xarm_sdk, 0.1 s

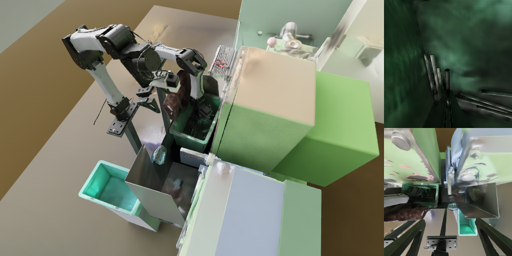R 276 -261 605, 47 -1 -88, -1 -100 1, 92. L 306 109 23, 0 25 -97, -9 -97 -25, 6. Camera 534 -695 1200, -17 50 -85, 95 31 -1
right.set_servo_cartesian([276.3, -261.1, 605.4, 179.2, -27.9, 0.1])
right.set_gripper_position(850)
left.set_servo_cartesian([306.2, 109.4, 22.7, -165.8, 1.3, -5.1])
left.set_gripper_position(53)

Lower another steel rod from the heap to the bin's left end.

right.set_servo_cartesian([276.2, -261.1, 605.5, 179.2, -27.9, 0.1])
left.set_servo_cartesian([307.7, 110.3, 21.8, -165.8, 0.7, -4.9])
left.set_gripper_position(0)
